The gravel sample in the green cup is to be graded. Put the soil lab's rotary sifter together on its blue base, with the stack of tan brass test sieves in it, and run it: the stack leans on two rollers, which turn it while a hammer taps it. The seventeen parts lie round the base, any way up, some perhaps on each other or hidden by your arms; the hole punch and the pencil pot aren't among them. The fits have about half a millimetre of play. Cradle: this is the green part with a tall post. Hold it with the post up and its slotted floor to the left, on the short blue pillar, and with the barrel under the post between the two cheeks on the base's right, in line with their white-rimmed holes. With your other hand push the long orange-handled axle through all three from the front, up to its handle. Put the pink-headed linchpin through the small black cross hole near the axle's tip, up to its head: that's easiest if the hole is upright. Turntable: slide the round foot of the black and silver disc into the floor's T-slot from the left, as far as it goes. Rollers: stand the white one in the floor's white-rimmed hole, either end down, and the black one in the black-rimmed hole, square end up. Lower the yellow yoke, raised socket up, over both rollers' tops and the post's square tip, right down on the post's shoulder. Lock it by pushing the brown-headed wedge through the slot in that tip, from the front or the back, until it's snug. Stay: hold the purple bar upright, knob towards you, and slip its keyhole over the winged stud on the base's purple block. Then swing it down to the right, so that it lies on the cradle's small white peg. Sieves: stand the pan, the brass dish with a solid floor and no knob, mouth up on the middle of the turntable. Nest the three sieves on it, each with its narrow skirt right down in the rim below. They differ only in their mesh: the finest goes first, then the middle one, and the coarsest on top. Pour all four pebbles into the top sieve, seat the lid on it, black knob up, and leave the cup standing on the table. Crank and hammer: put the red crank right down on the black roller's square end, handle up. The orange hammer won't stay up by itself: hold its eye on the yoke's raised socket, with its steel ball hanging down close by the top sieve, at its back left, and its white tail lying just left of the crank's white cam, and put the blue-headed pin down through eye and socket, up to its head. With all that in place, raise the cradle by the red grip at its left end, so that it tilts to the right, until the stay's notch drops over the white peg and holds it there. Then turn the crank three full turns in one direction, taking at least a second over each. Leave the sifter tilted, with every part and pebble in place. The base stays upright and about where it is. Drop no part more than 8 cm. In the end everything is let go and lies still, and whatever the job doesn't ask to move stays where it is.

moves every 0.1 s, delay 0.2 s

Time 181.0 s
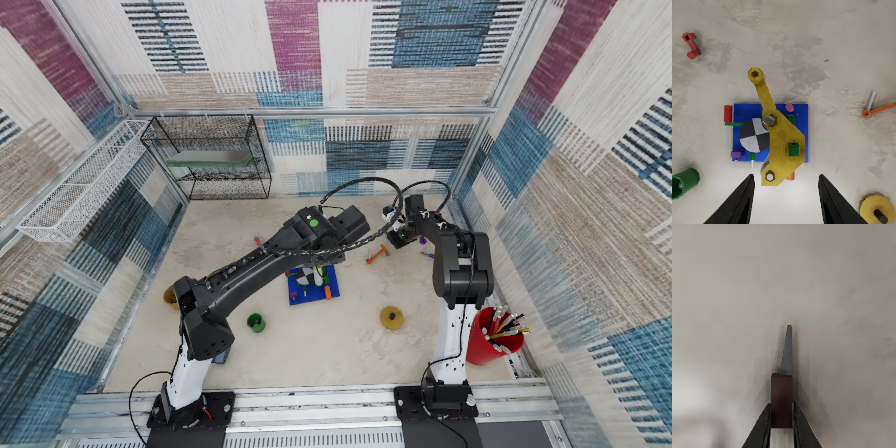C551 R552698387479591536586500550014 L488648342490588547598501520046

R500499500499500500488
R500499499499500500488
R500499500
hold
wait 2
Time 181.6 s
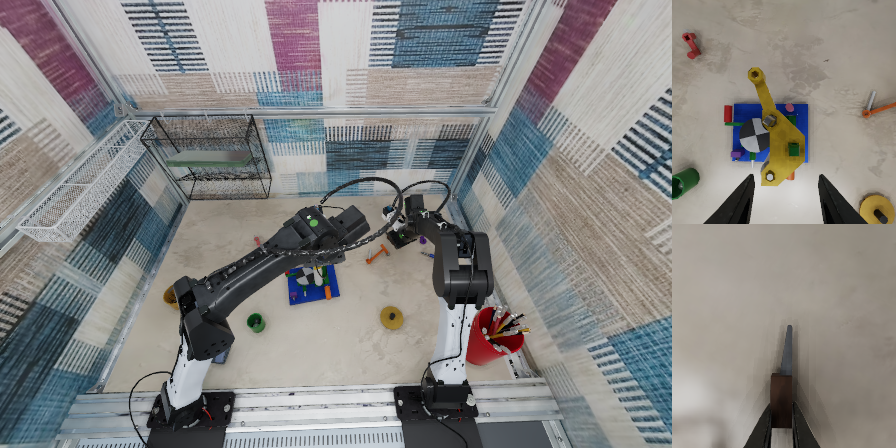C551 R552698387479591535586501550013 L488648342490588547598501520046

hold
hold
R498486496498500502490 L499493497504505498500
R496472491497500504490 L498487495508511497500
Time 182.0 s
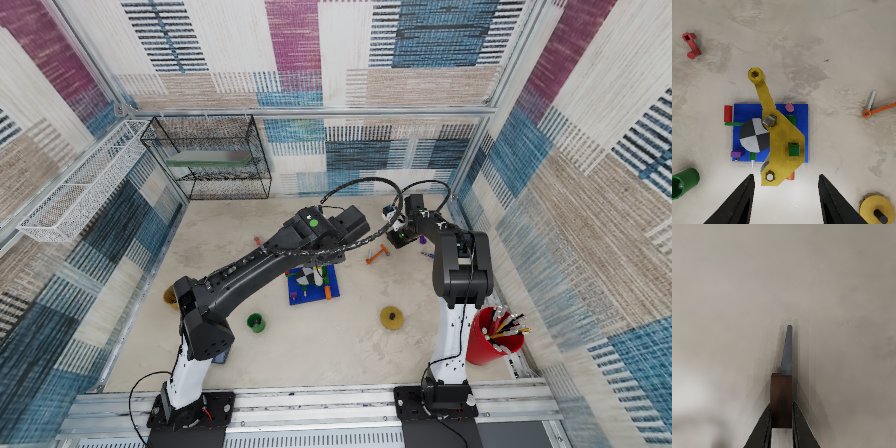C551 R552698387479591535586501550013 L488648342490588547598501520046

R495468491497500504490 L499483495509513496500
R495458487498501508490 L502477497511514495500
R496448483500502512490 L503479498511514495500
R497438479501503515490 L500486494510515498500
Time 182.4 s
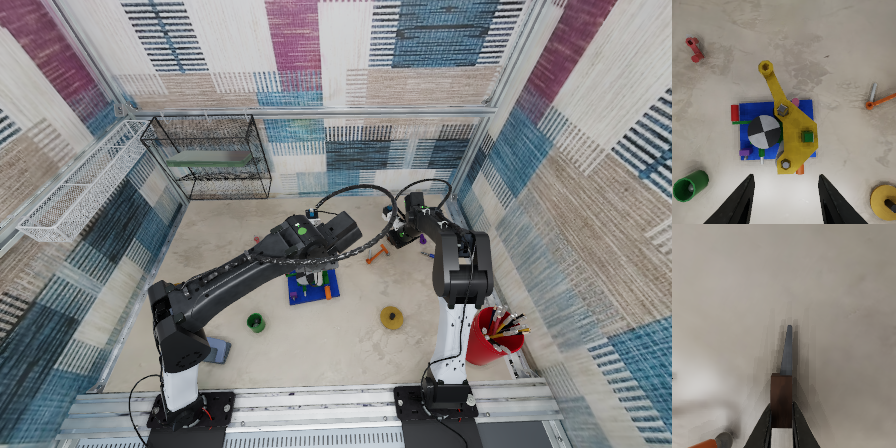C551 R551696384477593528587506550013 L485645338496585552599498511046

R498443484503503513490 L502489496508512498500
R499446482501504515490 L502485496509513498500
R496450478499504517490 L501484495509514498500
R494449474498504519490 L497484492510515498500
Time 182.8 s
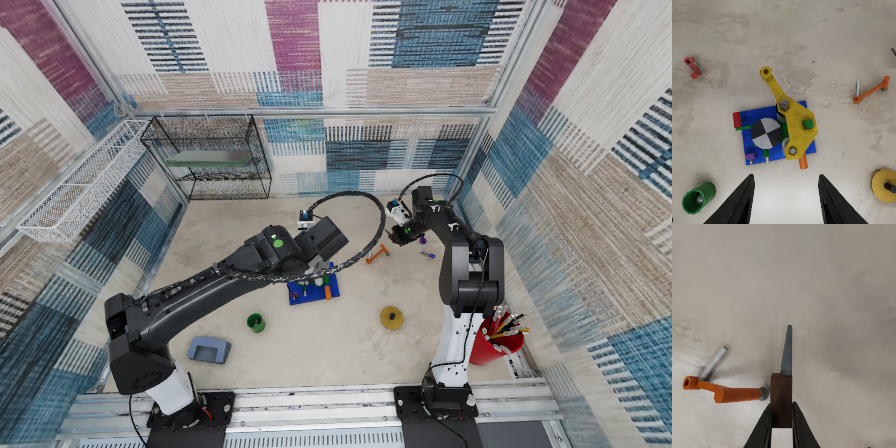C551 R550684379469591527587516547013 L483642335503582557600497500046

R491443473499505521490 L496480489511517497500
R487440473500505523490 L497477488512519496500
R486448476500504521490 L501480491510517497500
R482453474499505523490 L502480490511519497500
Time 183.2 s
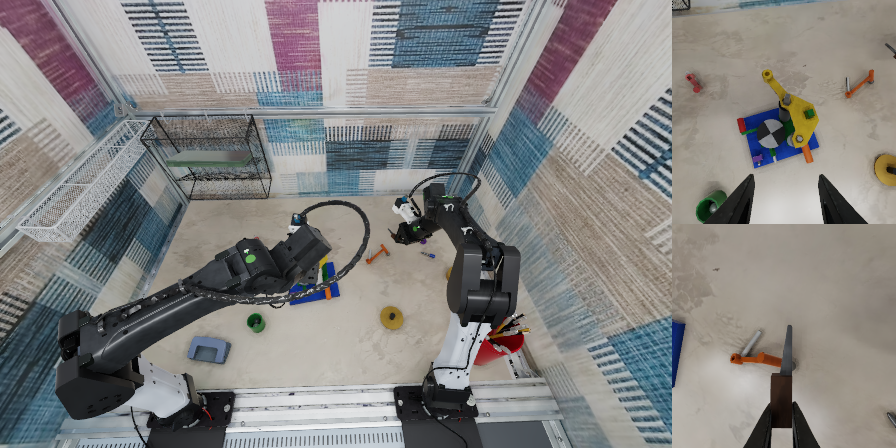C551 R549672371455586524585533541013 L478637329513576563599497484046

R478456472497506525490 L502481486511521497500
R482465476498504521490 L504487488508518498500
R478465477498505522490 L504481487509520496500
R474465477498506524490 L504479486510522496500
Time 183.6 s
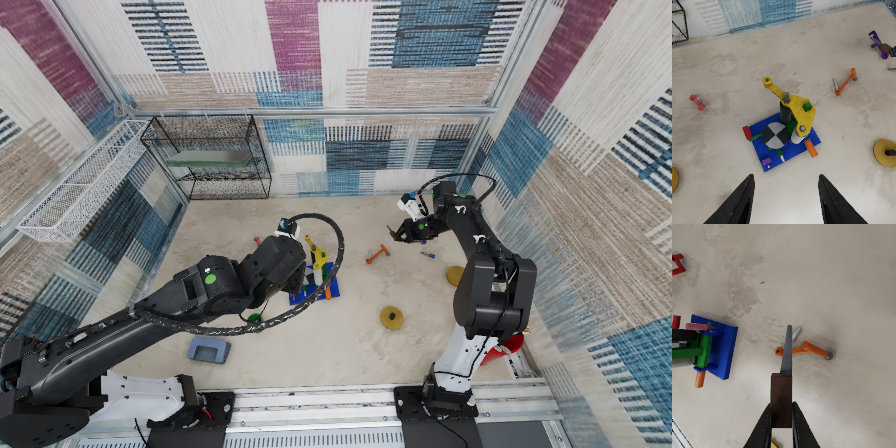C551 R544662364441577524579551534013 L473632324524570568595498468046

R468466473497507528490 L498480481511523496500
R463463475499507530490 L495474481512522494500
R460464478500507530490 L501479488509517495500
R456465480501506531490 L508488497506511497500
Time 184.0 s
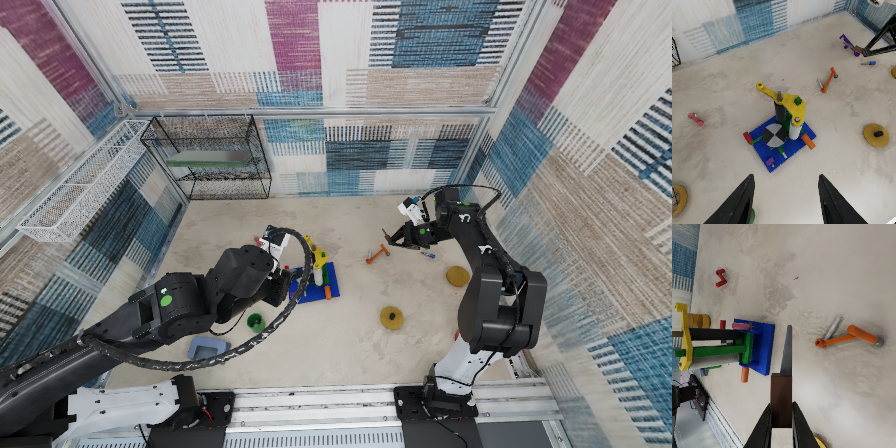C551 R539659358429567523571567524013 L470627319536563568589499454046

R467469489503504523490 L514497503503507499500
R469470490504504523490 L514501504501505499500
R468470490505505523490 L513501504500504498500
R471474486504504521490 L513499504500504498500
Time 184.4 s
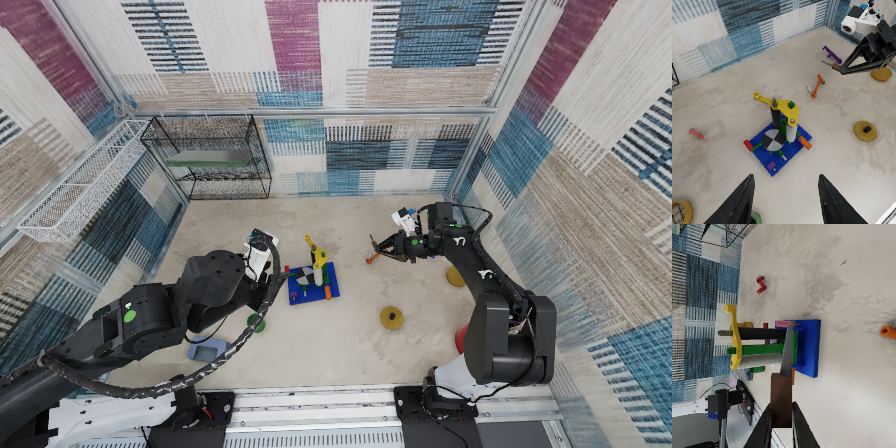C551 R526654350417549526553584513013 L468623316543558569584501446046

R469472484505503521490 L510500503500503498500
R470471484506504521490 L506499502
R470475480506503520490 L503497501
R470476477505503520490
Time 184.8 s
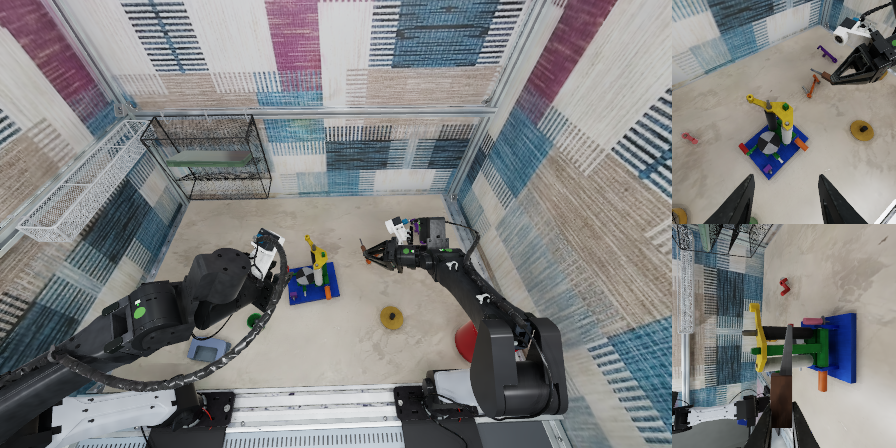C551 R517654343411535529538592505013 L471623317546558567582499443046

R471475479506503520490
R471477476506504520490
R481475485508505515490
R483472487509506516490
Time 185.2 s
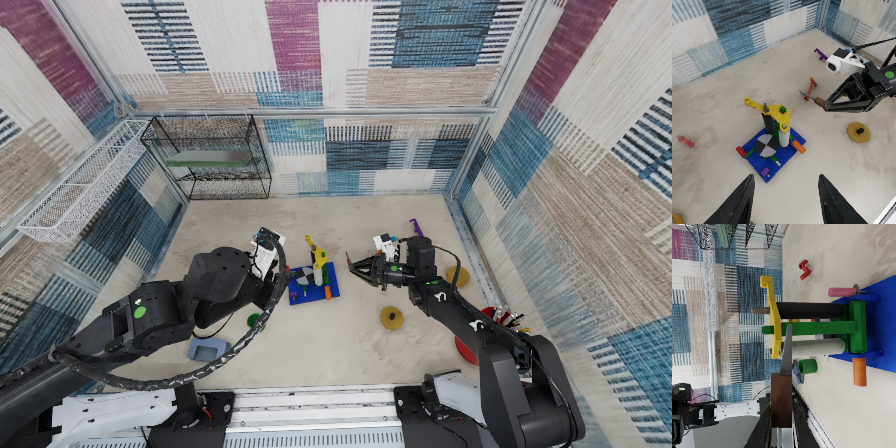C551 R505657333406522527522597497013 L471623317547557567582499443046

R484470489510506516490
R483475484509505516490
R486477486508505515490
R491477492509505513490
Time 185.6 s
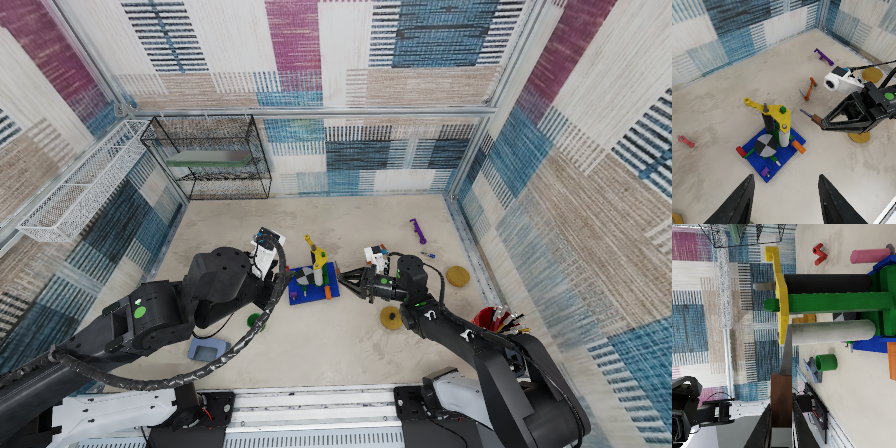C551 R499656327405514528513599494013 L471623317547557567582499443046

R494481500509505510490
R497483505509505508490
R498487507508504507490
R499488506508503506490
